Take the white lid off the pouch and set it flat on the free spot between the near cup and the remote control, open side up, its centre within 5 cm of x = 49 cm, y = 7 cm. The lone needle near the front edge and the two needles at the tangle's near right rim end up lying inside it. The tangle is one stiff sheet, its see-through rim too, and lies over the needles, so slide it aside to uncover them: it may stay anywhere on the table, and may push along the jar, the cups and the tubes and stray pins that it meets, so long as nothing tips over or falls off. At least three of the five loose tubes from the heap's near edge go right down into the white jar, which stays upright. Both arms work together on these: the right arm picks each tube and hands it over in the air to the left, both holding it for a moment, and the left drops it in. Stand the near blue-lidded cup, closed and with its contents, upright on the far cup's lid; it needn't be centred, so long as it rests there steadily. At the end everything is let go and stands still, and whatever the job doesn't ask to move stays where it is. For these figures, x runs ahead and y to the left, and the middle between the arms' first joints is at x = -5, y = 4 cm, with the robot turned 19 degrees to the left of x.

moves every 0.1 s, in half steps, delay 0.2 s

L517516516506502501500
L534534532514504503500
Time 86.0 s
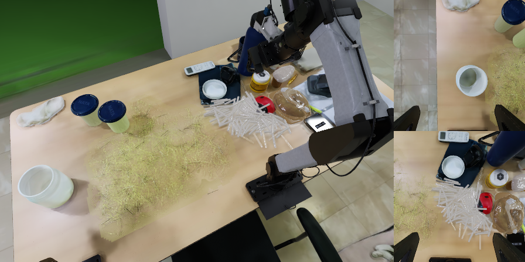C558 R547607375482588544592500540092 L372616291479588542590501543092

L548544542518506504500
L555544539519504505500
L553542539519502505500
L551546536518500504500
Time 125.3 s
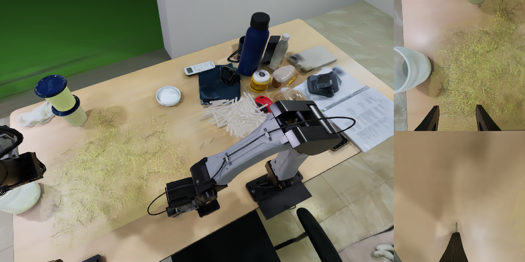C558 R504681291498600502461497592001 L392642298481590538591502541046

R509508504
R509508504
R509508504
R509508504
R507508504
R507508504
R509508504
R509508504
R509508504
R509480506
R509452506
R496438526
R464426539499498512500
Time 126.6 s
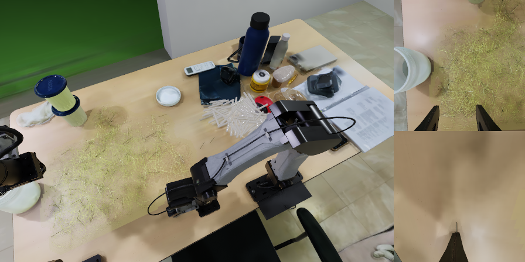C558 R505681291501600504461497592001 L392642298481590538591502541046

R448436558499498520500
R448452572502496519500
R455464580503494515500
R454468584503492515500
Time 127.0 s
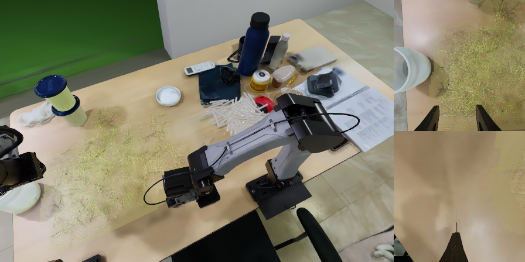C558 R504675298502600505464496593001 L392642298481590538591502541046

R454470584505490513500
R456472584505488513500
R454474584505488513500
R455478586506490512500
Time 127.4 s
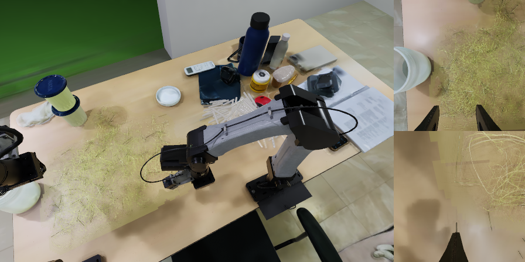C558 R501674311499600506465494594001 L392642298481590538591502541046

R453478588507490512500
R453478588507490512500
R455476588507490512500
R454476590507490512500
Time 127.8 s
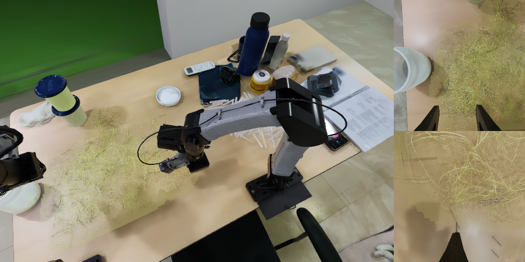C558 R496673324497600508465491593001 L392642298481590538591502541046

R456476590507490512500
R456478590507490512500
R458478591507492512500
R458476593507492512500
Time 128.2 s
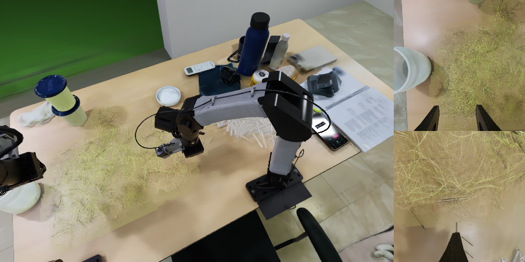C558 R492673337494599510464488593001 L392642298481590538591502541046

R458476593507492512500
R458474593507492512500
R460476593508492510500
R460476593508492510500
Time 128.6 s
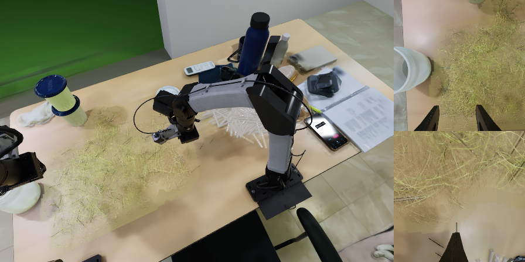C558 R487673350491599513464485592001 L392642298481590538591502541046

R462476594508494510500
R464476594508494510500
R466476593508494510500
R469476591508494510500
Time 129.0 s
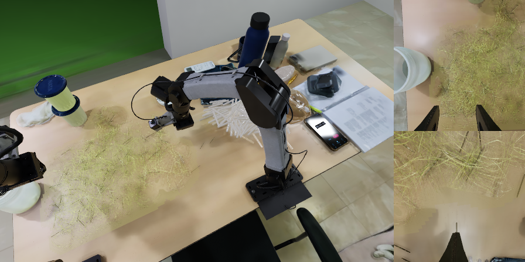C558 R482673364488598516464481591001 L392642298481590538591502541046

R469478589506494510500
R469476589506494510500
R469478589504494509500
R469478587504494509500
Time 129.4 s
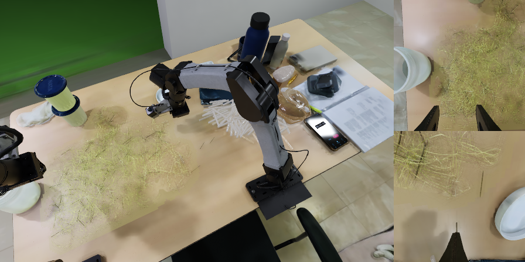C558 R477673378485597520465476591001 L392642298481590538591502541046

R469478587504494509500
R469478587504494509500
R472478586504494509500
R474480578504494509500
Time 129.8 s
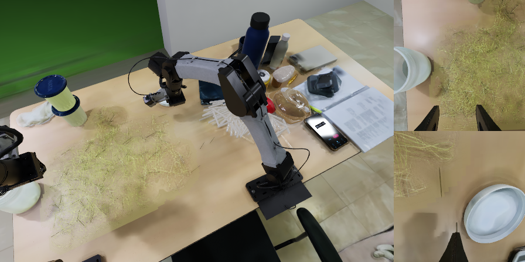C558 R473673392484596522465474590001 L392642298481590538591502541046

R482480559504494509500
R485490546504494509500
R488496536503496507500
R490502535501496506500
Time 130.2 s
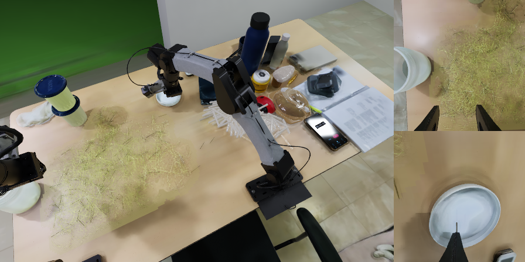C558 R469673402481595524465471589001 L392642298481590538591502541046

R494500527501496506500
R499498520501496506500
R498494516501498506500
R497498514501498506500
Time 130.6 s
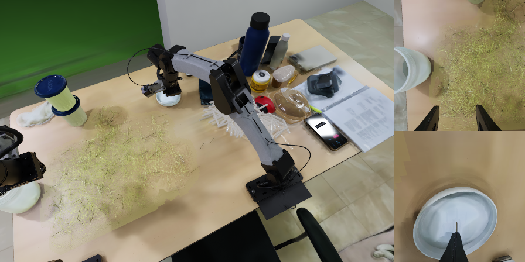C558 R468676405481595524464471589001 L392642298481590538591502541046

R500504510
R502510509
R507514506
R507508506
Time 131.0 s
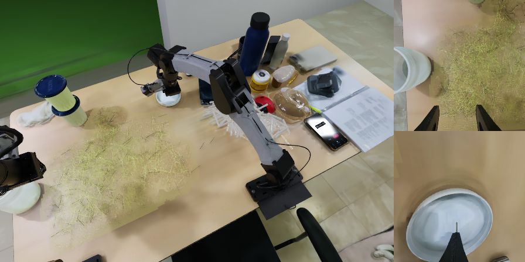C558 R467677407479594525465469588001 L392642298481590538591502541046

R505504505
R505502505
R505502505
R505500505
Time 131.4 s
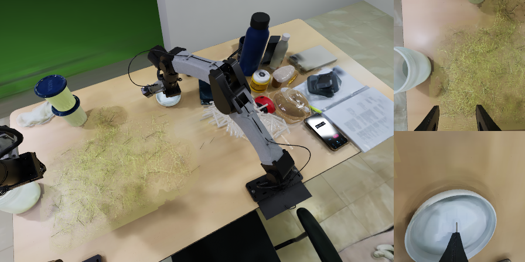C558 R467678406479595525465469588001 L392642298481590538591502541046

R504500507
R504500507
R503500505
hold
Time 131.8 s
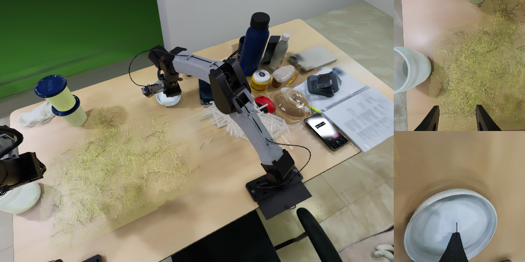C558 R468678407479595524465469588001 L392642298481590538591502541046

R498496500
R498496500
hold
hold
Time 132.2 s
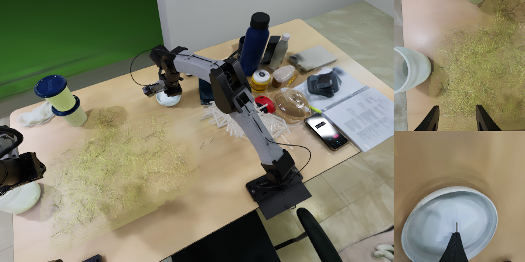C558 R468678407478595524465470588001 L392642298481590538591502541046

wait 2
R500498500500500500526
R500498500500500500526
R498498501500500500516
R498498501
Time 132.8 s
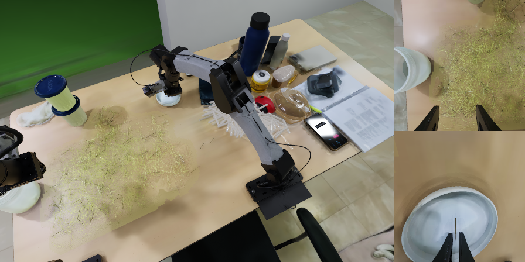C558 R468678407478595524464470588017 L392642298481590538591502541046

R498496501
R498496501
R500470500
R500444500
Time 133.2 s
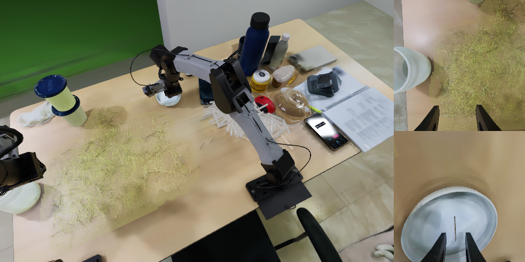C558 R468678407478595524464470588025 L392642298481590538591502541046

R509430490502496500500
R515432479502492500500
R537454457499486496500
R547456441501482496500
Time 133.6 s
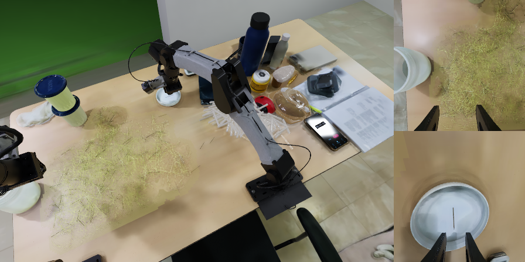C558 R469673407479595522463471589025 L392642298481590538591502541046

R549460438500480498500
R549466438502478499500
R550474436501478496500
R552480434499478496500
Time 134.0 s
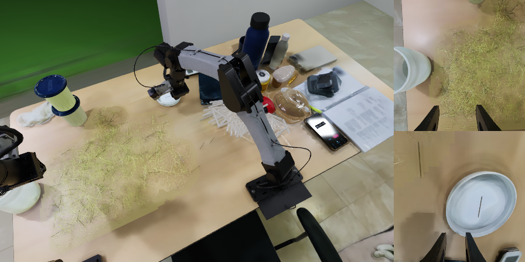C558 R477672398483597517456477587025 L392642298481590538591502541046

R550480434501478496500
R548480433501476496500
R547482431501476496500
R545484430501476496500
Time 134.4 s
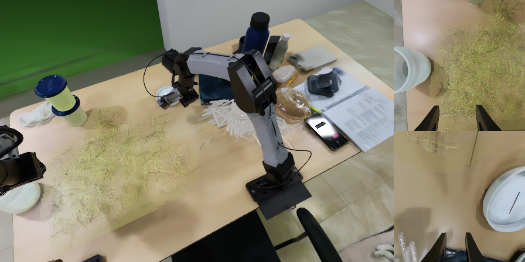C558 R487672388487598513447482583025 L392642298481590538591502541046

R545486428501476496500
R547488431501476496500
R547490431501476496500
R549492431499476496500
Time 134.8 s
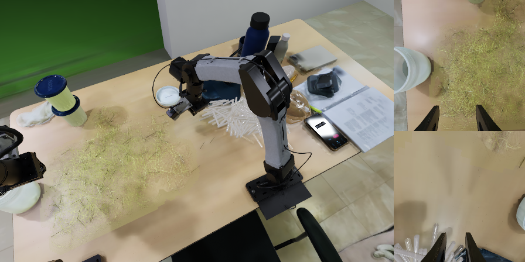C558 R495673378490599508438487577025 L392642298481590538591502541046

R549494431499476496500
R549496431499476496500
R532494452502480499500
R528496457502482499500
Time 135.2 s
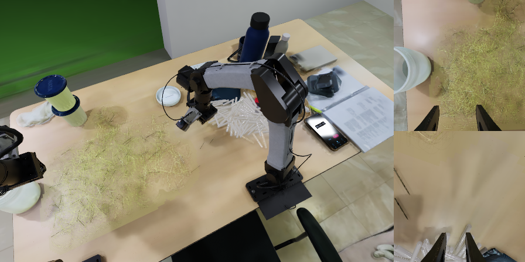C558 R504673367494600504429493570025 L392642298481590538591502541046

R530502460502484499500
R533504456501484496500
R521500470502488499500
R516502475504488499500
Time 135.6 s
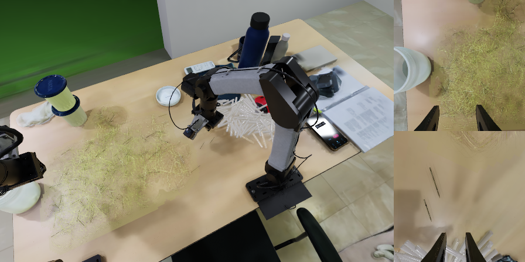C558 R509674361496600502424496565025 L392642298481590538591502541046

R518504477504490499500
R518506477502490499500
R517504481502490499500
R514504483504490501500
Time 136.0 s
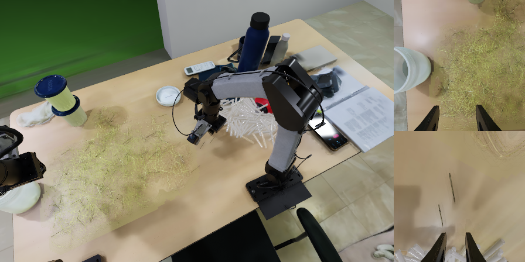C558 R511676358497600501422498562025 L392642298481590538591502541046

R514504483504492501500
R515504481504492501500
R512502482504492501500
R509498486504492501500
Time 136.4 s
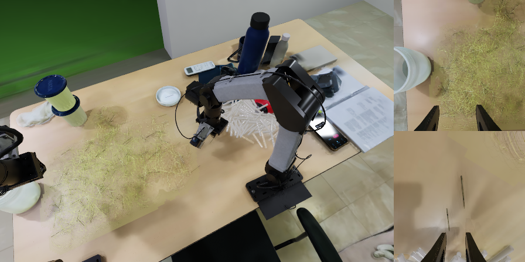C558 R513678356498600500420499560025 L392642298481590538591502541046

R506496491504494501500
R504494493504496501500
R504494493
R504494493
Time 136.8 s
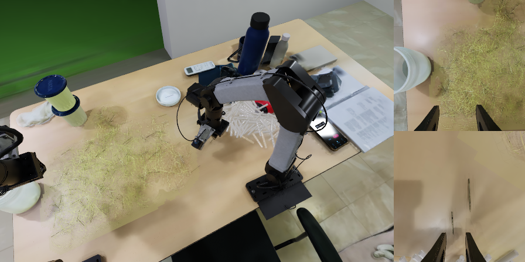C558 R514679355499600499419500558025 L392642298481590538591502541046

R504494493
R505496495
R505498497
hold
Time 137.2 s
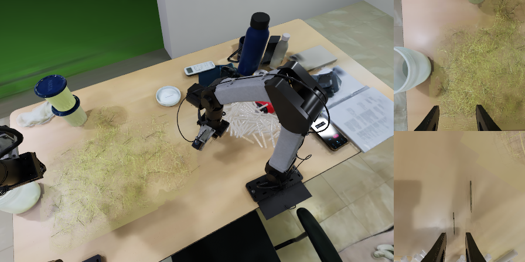C558 R514678354498600500418499558025 L392642298481590538591502541046

hold
hold
hold
R500506500
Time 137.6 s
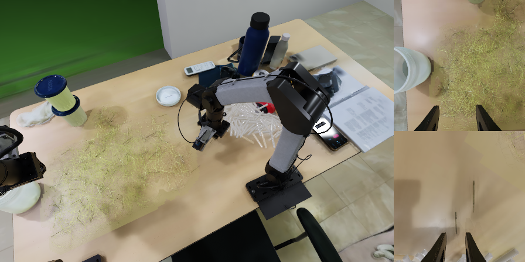C558 R515678353499600501418498557025 L392642298481590538591502541046

R499512498500498500500
R500516498
R501518496498496500500
R503522495
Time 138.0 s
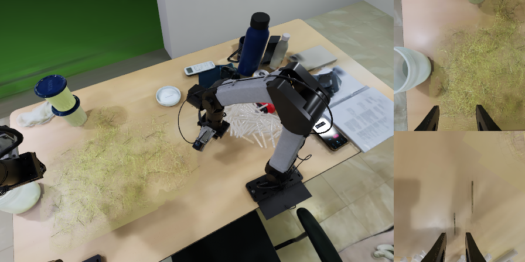C558 R514679354498600502418497557025 L392642298481590538591502541046

R504524493497496497500
R504518493
R503514495
R503514497
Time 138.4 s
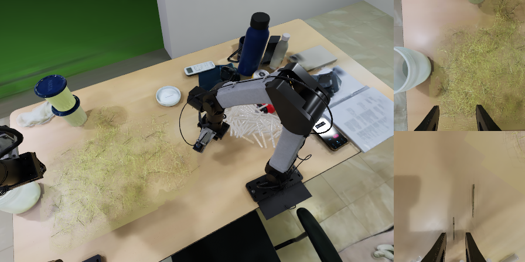C558 R514680353496600503417496555025 L392642298481590538591502541046

R505514497
R505514497
R505514495
R503510497
R502506499
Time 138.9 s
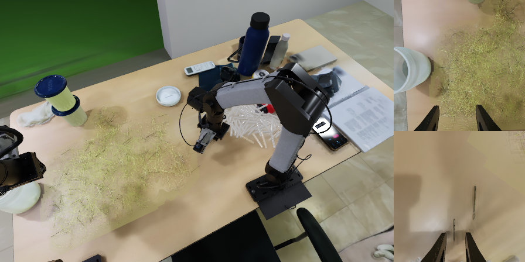C558 R514681353497600502416496555025 L392642298481590538591502541046

R500506498499500498475
R500506498499500498475
R503506497499500498493
R503506497
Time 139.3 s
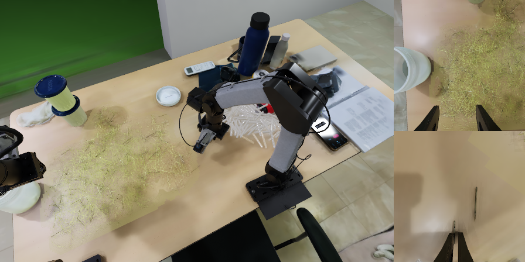C558 R514681353497600502416497554004 L392642298481590538591502541046

R503506497
R503506497
R503504497
R503506497
R503506497
R503506497
R503506497
R503506497
R503506497
R503506497
R502476499
R502448499
R481434520503502503500
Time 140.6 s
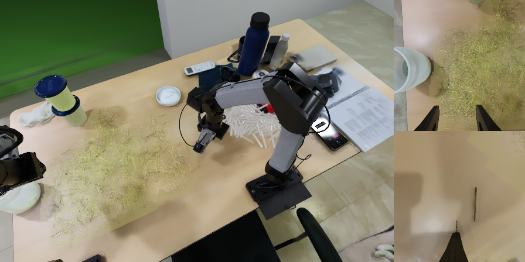C558 R515681353498600502416497554001 L392642298481590538591502541046

R449424552511502515500
R435438569514504518500
R438460574511506515500
R442480573508506510500
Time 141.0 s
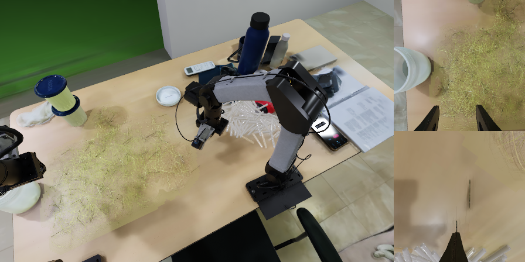C558 R512674355498600501416498554001 L392642298481590538591502541046

R444482575508508510500
R441478579511506513500
R440476581511508513500
R442476581511508513500
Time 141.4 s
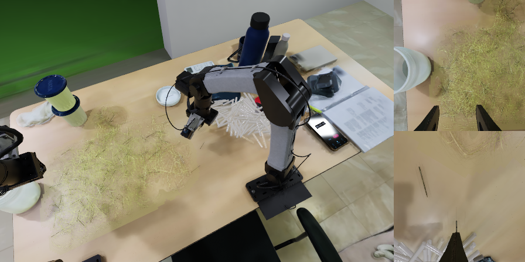C558 R503673365495600504417493556001 L392642298481590538591502541046

R442476583511508513500
R442476581511508513500
R442476581511508513500
R444478581511508513500
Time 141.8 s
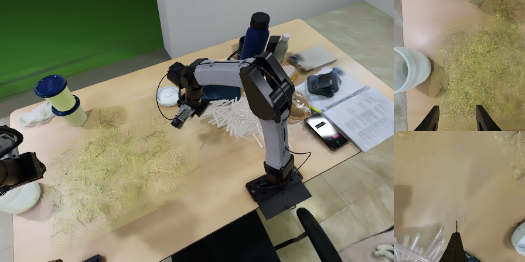C558 R493673376490599509419487557001 L392642298481590538591502541046

R446478582509510512500
R446476582509510512500
R447476580509510512500
R447476578509510512500
